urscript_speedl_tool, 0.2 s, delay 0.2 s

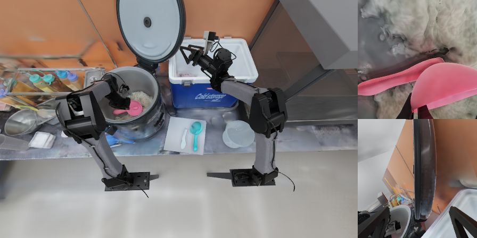R 43 413 549, -78 -20 60, 46 47 75, 90. L -318 710 380, 11 99 8, 99 -10 -13, 7. Camera 882, 1 92 40, 100 -1 0

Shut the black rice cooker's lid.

speedl(in_tool([0.000, 0.000, 0.000, 0.00, 0.00, 0.00]), a=5) # right
rq_move(5) # right
speedl(in_tool([0.002, 0.004, -0.002, -0.02, 0.01, 0.01]), a=5) # left
rq_move(255) # left
